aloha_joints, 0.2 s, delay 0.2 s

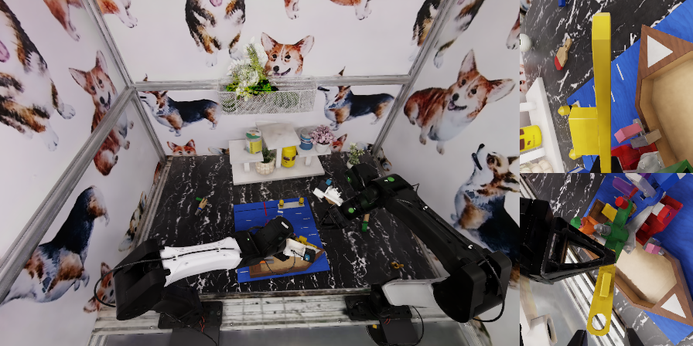R joints 17 74 68 -71 -43 -14, 195 -123 223, -5 70 -72, 59 -56 -59, 23. L joints -64 80 47 -8 -8 61, 192 -39 146, 45 -61 -65, -66 26 -70, 4. Camera -145 74 863, 66 -1 -75, -3 -100 -2
[-1.113, 1.389, 0.820, -0.134, -0.139, 1.072, 0.05, 0.291, 1.290, 1.192, -1.244, -0.745, -0.246, 0.25]

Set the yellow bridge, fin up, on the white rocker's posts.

[-1.112, 1.435, 0.824, 0.014, -0.123, 1.175, 0.00, 0.358, 1.341, 1.231, -1.275, -0.651, -0.097, 0.25]
